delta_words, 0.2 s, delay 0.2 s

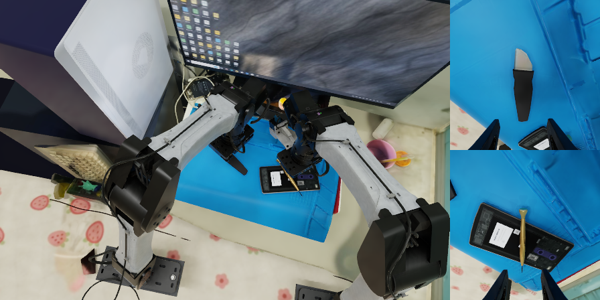R 180 727 248, 0 100 0, 86 0 51, 37. L 15 738 300, -1 100 0, 70 1 72, 52. Camera 807, 0 93 38, 100 0 0

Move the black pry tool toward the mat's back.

R right 1 near 2 tipnear 1 close 1 L left 1 down 1 tipaway 0 close 1
